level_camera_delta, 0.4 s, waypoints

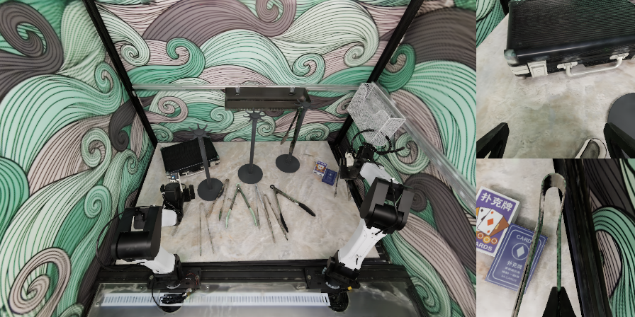R 549 798 574, 18 86 48, 98 -12 -15, 2. L -284 823 506, -16 51 85, 98 1 18, 94. Camera 887, 0 76 65, 100 0 0

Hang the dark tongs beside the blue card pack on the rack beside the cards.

R472421511539473507498 L500500500
